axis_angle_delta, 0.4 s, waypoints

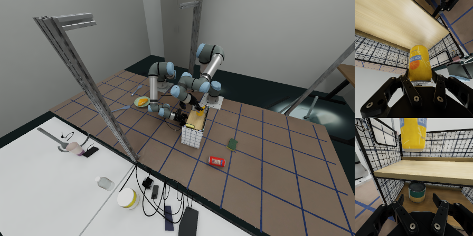R 498 283 75, -29 90 -34, 95 31 1, 85. L 465 346 278, -44 57 -69, -79 -61 -1, 67. Camera 1221 500 955, -60 -30 -74, -45 89 1

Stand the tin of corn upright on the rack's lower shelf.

right position: 0.0 0.0 0.1; rotation: -0.39 -0.82 -0.42 0.2; gripper: 8.5
left position: -0.4 0.7 -1.6; rotation: -0.16 0.47 0.87 0.2; gripper: 2.6
